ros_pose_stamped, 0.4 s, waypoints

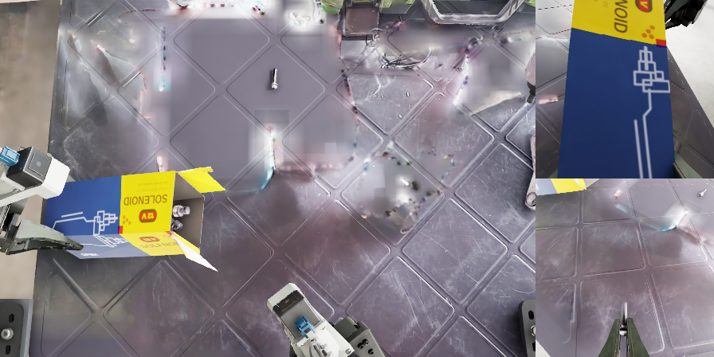R 11 -28 46, 62 45 -65, 60 -80 1, 7. L 124 218 56, -24 -85 -47, -96 14 25, 56. Camera 1 -3 710, 25 1 -97, -1 -100 -1
right_pose: {position: {x: 0.0111, y: -0.0283, z: 0.0458}, orientation: {x: -0.860, y: -0.290, z: -0.401, w: 0.126}}
right_gripper: {position: 0.0073}
left_pose: {position: {x: 0.1240, y: 0.2183, z: 0.0557}, orientation: {x: 0.609, y: -0.603, z: 0.247, w: 0.452}}
left_gripper: {position: 0.0558}

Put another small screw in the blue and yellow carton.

right_pose: {position: {x: 0.0724, y: 0.0015, z: 0.1079}, orientation: {x: -0.790, y: -0.444, z: -0.346, w: 0.241}}
right_gripper: {position: 0.0000}
left_pose: {position: {x: 0.1242, y: 0.2183, z: 0.0555}, orientation: {x: 0.608, y: -0.604, z: 0.247, w: 0.452}}
left_gripper: {position: 0.0522}
